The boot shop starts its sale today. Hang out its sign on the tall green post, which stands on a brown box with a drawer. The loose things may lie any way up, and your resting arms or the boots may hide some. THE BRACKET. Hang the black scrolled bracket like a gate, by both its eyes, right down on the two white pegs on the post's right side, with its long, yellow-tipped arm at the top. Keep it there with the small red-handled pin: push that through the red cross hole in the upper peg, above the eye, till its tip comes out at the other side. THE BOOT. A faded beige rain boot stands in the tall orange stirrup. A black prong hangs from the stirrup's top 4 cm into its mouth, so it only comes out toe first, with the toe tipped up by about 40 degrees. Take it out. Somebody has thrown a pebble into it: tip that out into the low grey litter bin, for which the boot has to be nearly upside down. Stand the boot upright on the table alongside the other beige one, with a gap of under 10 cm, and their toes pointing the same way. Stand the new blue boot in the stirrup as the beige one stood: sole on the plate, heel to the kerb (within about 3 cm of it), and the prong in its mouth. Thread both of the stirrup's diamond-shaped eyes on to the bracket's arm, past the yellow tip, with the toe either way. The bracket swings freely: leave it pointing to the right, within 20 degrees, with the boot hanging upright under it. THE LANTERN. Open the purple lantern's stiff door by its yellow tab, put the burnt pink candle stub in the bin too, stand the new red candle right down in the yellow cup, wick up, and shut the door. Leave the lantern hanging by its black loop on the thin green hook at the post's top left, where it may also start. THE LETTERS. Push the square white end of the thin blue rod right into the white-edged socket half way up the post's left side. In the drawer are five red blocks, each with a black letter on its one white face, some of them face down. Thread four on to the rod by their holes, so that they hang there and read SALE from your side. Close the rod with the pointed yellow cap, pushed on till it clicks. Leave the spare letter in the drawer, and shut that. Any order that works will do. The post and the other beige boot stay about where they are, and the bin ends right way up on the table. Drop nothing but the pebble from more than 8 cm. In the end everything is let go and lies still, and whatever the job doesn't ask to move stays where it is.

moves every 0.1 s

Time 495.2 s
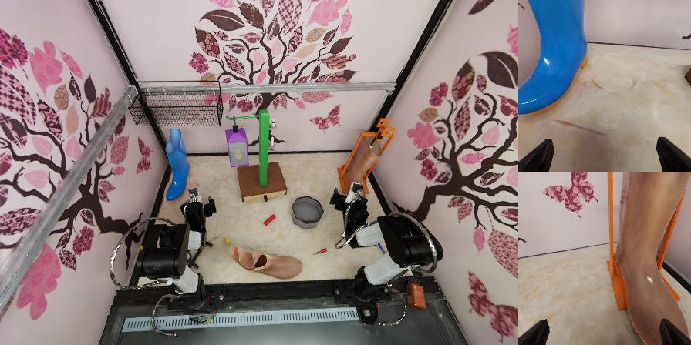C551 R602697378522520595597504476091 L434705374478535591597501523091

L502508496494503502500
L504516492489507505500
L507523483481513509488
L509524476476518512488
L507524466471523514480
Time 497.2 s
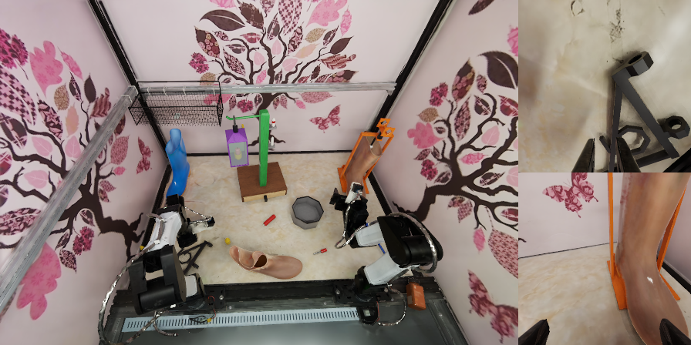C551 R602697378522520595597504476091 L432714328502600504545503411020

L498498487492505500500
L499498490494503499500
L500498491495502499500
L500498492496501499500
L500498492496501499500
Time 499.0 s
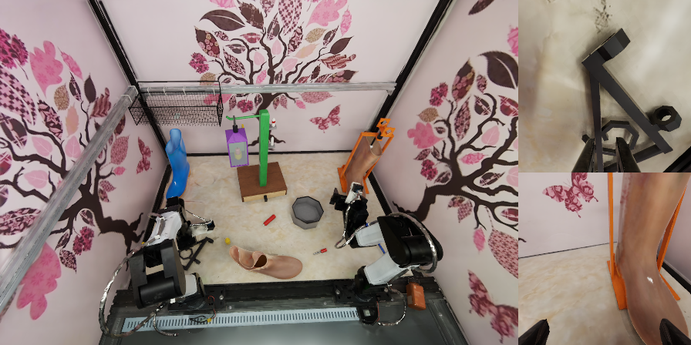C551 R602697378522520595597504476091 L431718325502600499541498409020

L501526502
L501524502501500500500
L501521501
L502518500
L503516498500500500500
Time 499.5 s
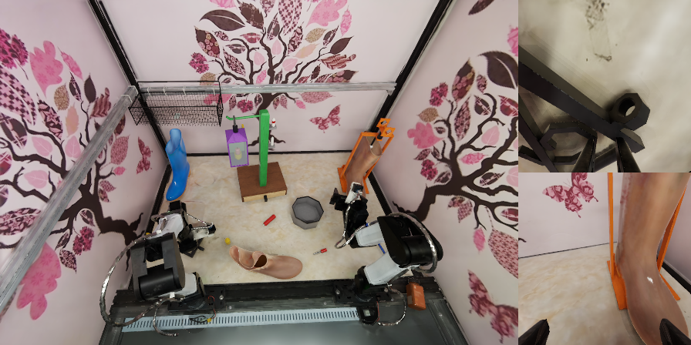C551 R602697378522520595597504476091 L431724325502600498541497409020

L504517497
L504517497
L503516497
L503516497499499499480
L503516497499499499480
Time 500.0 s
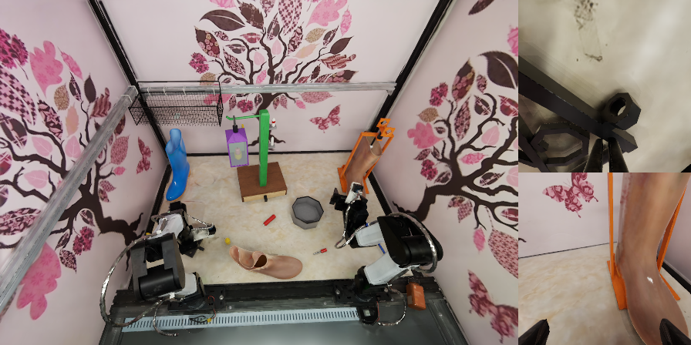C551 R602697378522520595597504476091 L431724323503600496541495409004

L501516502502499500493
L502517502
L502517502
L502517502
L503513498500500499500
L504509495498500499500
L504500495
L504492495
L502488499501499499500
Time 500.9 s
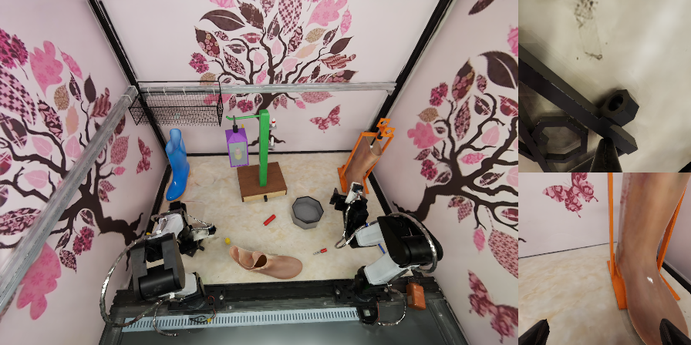C551 R602697378522520595597504476091 L431723323503600495541495409000

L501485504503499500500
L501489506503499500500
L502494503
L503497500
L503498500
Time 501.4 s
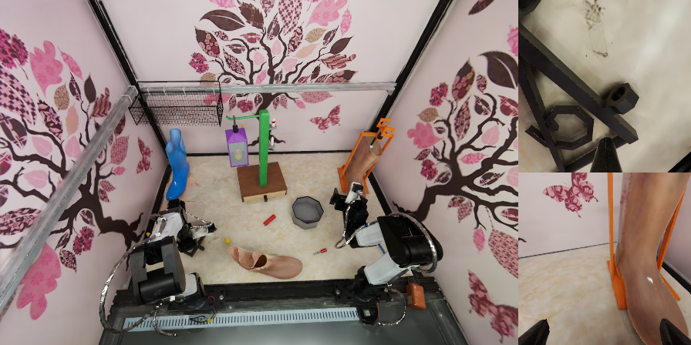C551 R602697378522520595597504476091 L431720324502600497541497409000

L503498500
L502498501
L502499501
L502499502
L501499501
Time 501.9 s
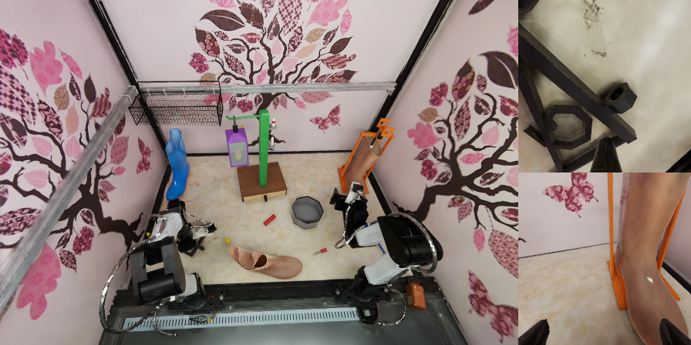C551 R602697378522520595597504476091 L431720324502600497542496409000

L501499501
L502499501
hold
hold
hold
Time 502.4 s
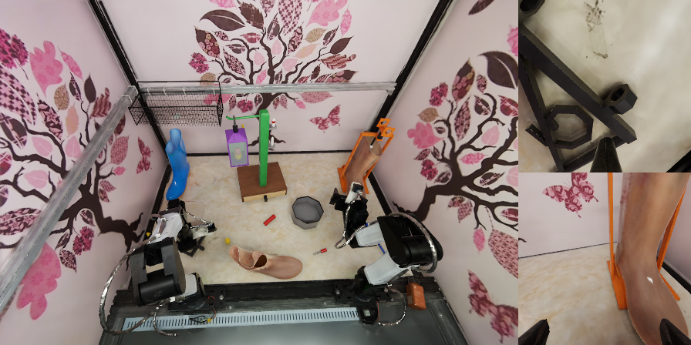C551 R602697378522520595597504476091 L431720324503600498542497409000

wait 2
L500498505500499500514
L500497510501498500507
L501493523501496500512
L502493532500495500506
L504499539499496500511
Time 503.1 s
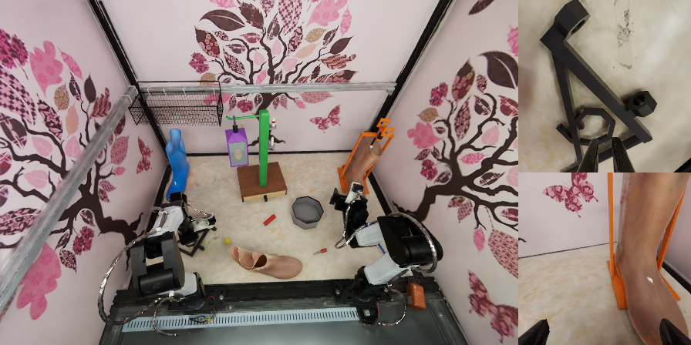C551 R602697378522520595597504476091 L432716333502600500544500410015

L505505540499496500506
L505510528498497500500
L504511519
L502508509
L500506505
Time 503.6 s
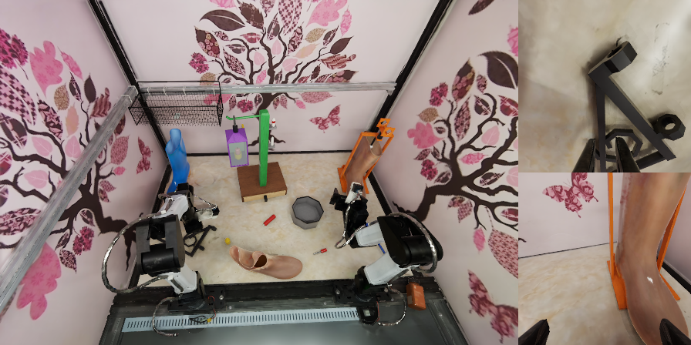C551 R602697378522520595597504476091 L434718342502600499546498411019

L499505504
L499505503
L499505503
L499505502
L499504502
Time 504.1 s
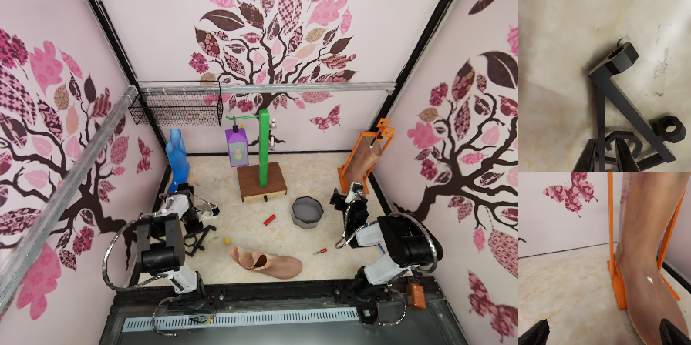C551 R602697378522520595597504476091 L434719342502600498547497412019

L499502502
hold
hold
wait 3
L499503502501501500500
L499506506502501500500
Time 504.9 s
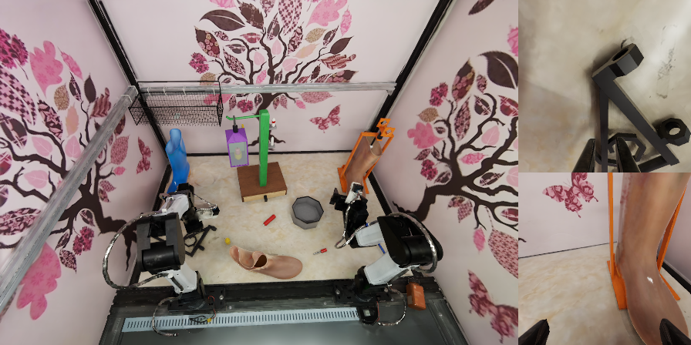C551 R602697378522520595597504476091 L434719343502600499547498412019

L499513506
L499518505502501500500
L500521500
L501522495
L501517493498501500500
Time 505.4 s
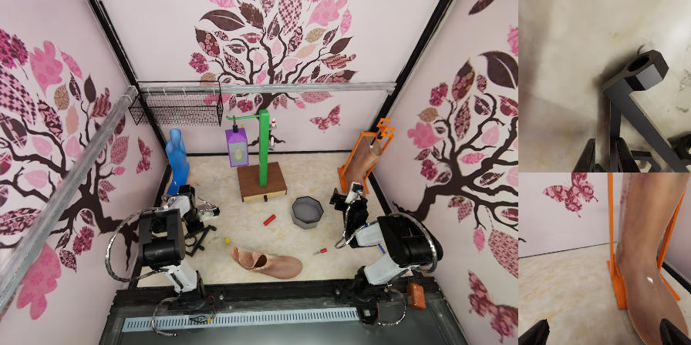C551 R602697378522520595597504476091 L433724344502600501547500412020

L502515492
L502515492
L502515492
L502515492498501499480
L502515492498501499480
L500515496499501500493
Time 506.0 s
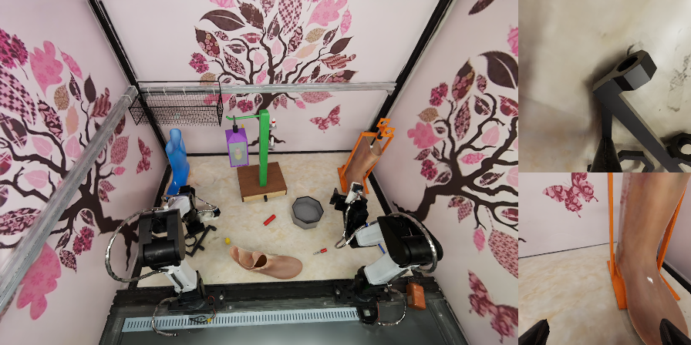C551 R602697378522520595597504476091 L434724343503600499546498411000

L499515498
L499515498
L499515498
L499510495498501501500
L500506491497501500500
L500498492497501500500
L500490492
L499486496499501501500
L498483501501501501500
L498486500
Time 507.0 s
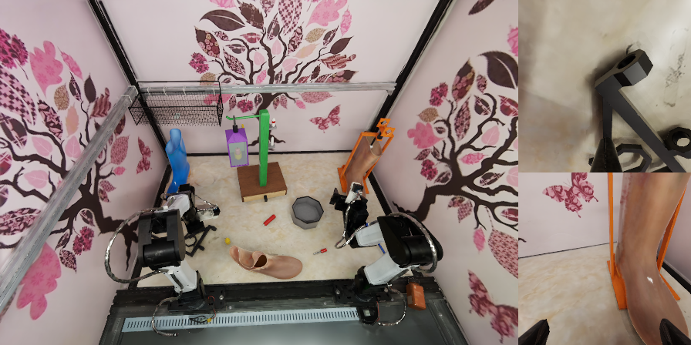C551 R602697378522520595597504476091 L434722344503600499546497411000

L498490498
L499494496
L499495496
L499495497
L499495497
L499495497
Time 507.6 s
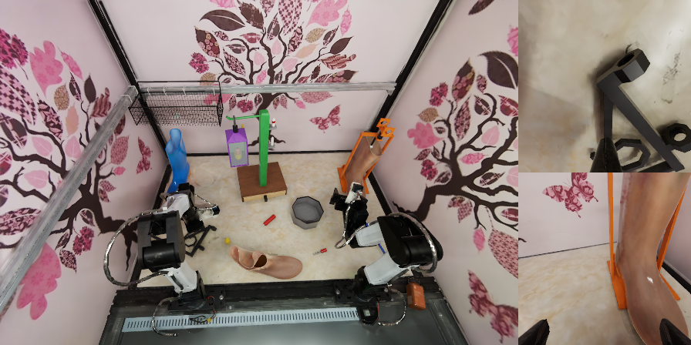C551 R602697378522520595597504476091 L434720344503600499546498411000

L499497498
L499499498
L499501498
hold
hold
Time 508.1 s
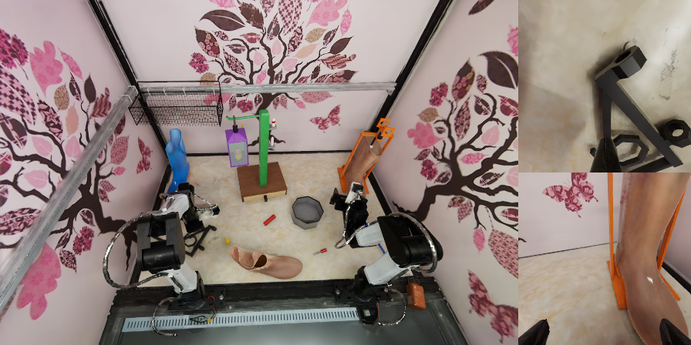C551 R602697378522520595597504476091 L434719343502600499546499411000

hold
hold
L500501499500499500527
L500501499500499500527
L500501499500499500519
hold
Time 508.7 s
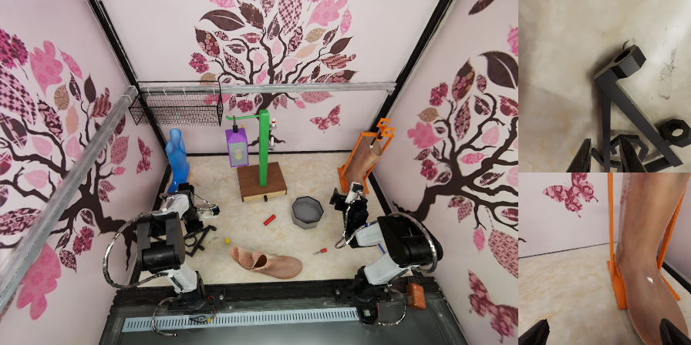C551 R602697378522520595597504476091 L434720343502600499546498411026

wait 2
L499501503
L499503504502500500500
L499508504
L500513503
L500517502
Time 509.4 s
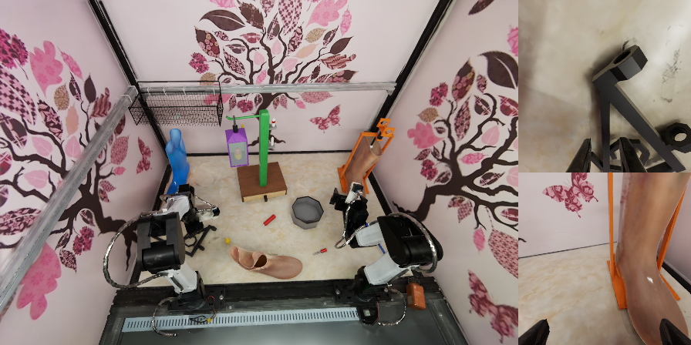C551 R602697378522520595597504476091 L434721343502600500546499411027

L500519502
L500519500
L501517500498500500500
L501513499
L500511499
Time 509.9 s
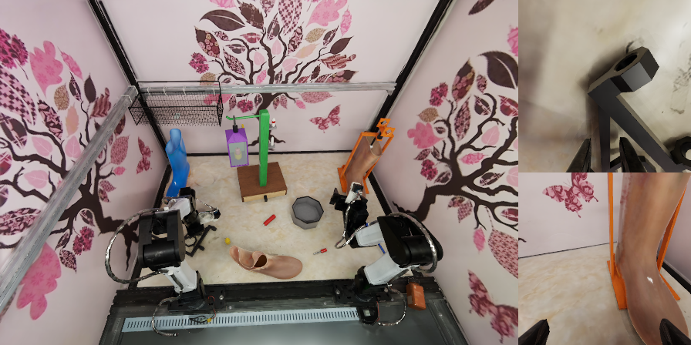C551 R602697378522520595597504476091 L434726342502600501545500411027

L500509498
L500507499
L500506499
L500506499
L500505499
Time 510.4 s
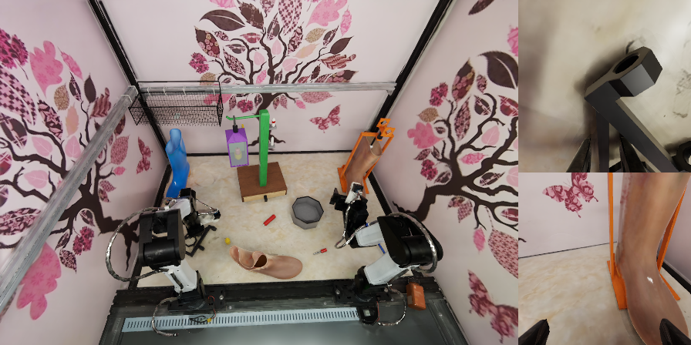C551 R602697378522520595597504476091 L434727342502600500545499411027

L500503500
hold
hold
hold
hold
L500500500499500499473
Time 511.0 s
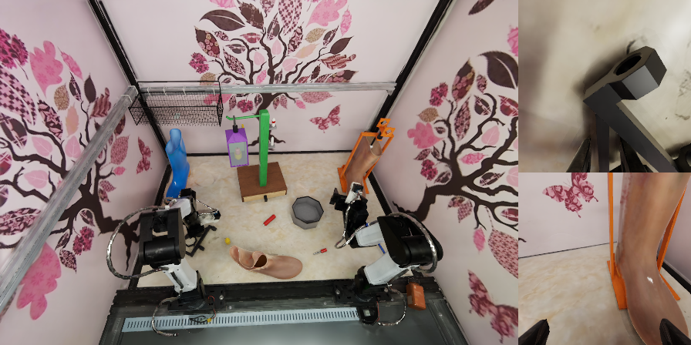C551 R602697378522520595597504476091 L434728342502600499545499411018

L500500500499500499473
L501499500499500499490
L502500499499500499493
L501500499499500499493
L501499499499500499493
hold
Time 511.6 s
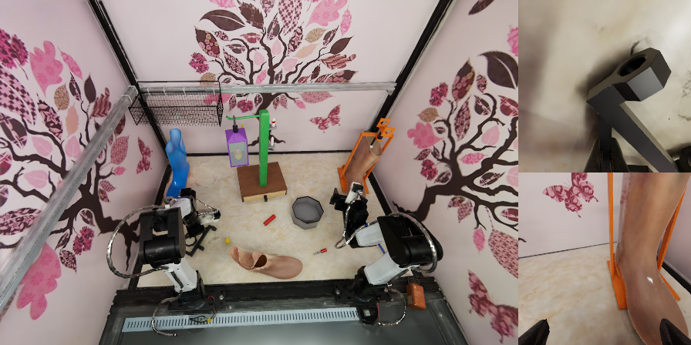C551 R602697378522520595597504476091 L434728343502600499545498411008

hold
hold
hold
L502497497
L502494496498500499493
L502488495
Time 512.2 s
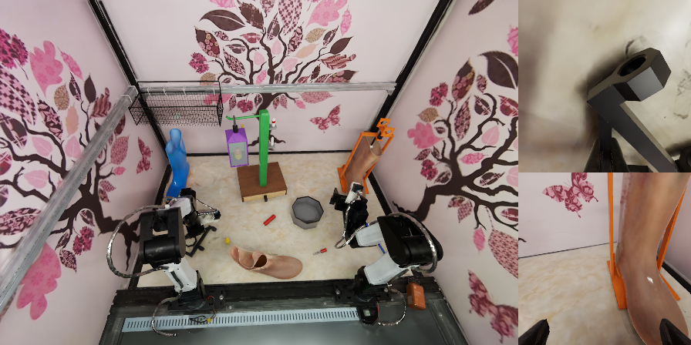C551 R602697378522520595597504476091 L434727341502600497545496411008

L502483496
L500479500
L499475504503500501493
L498476507505500501493
L498480508506500502493
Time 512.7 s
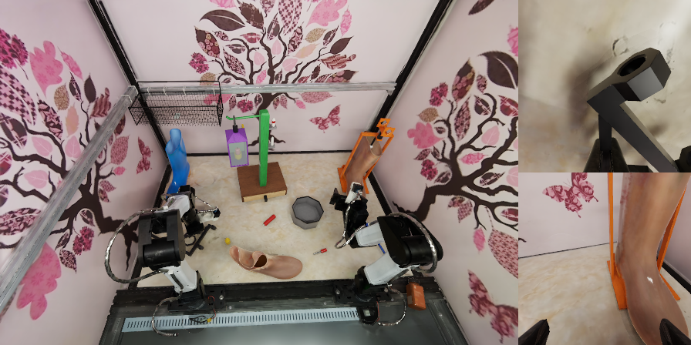C551 R602697378522520595597504476091 L435722341503600495546494411008

L498486506505500502493
L498490505504500501493
L497491506504500501493
L497492506504500502493
L498492507504501502493
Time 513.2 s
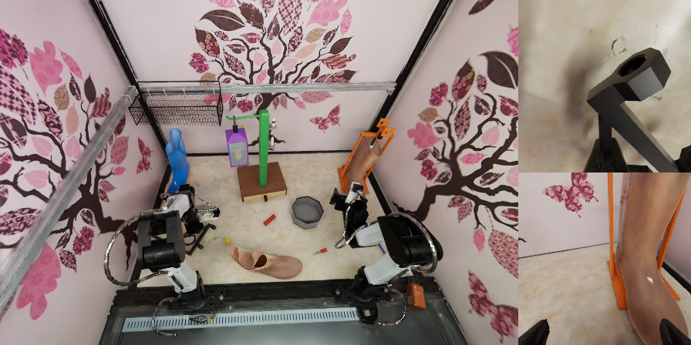C551 R602697378522520595597504476091 L435721341504600495546494411008

L498492506504500502493
L497493506504500502493
L498495504503500501493
L498498503
L498500502
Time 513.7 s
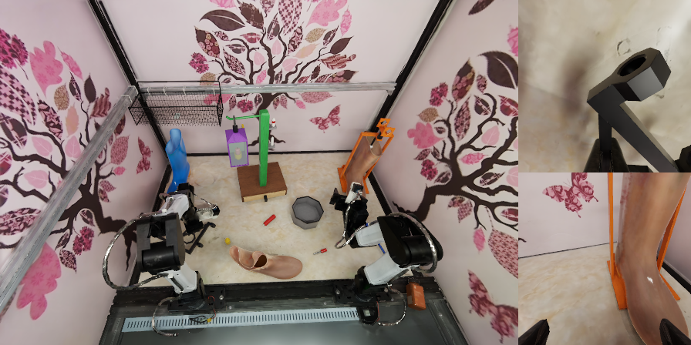C551 R602697378522520595597504476091 L434719342503600499546497411008

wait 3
L499498501501503503493
L499496502502506505493
L500490504505513509493
L503484506507518512493
L507475507510525516493
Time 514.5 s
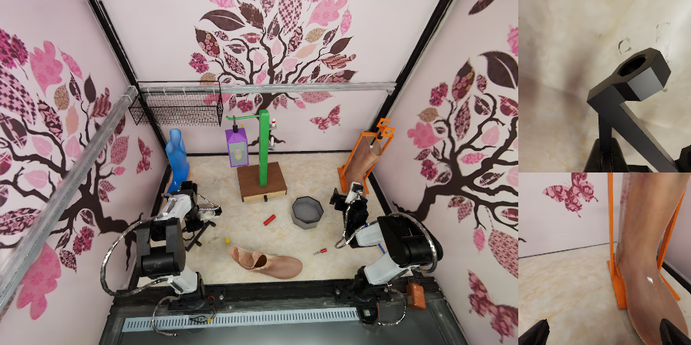C551 R602697378522520595597504476091 L435715344494600505535506406008

L509471506511529519493
L512467505513531523493
L514465504514532526493
L517462505517529529493
L518459508520527530493
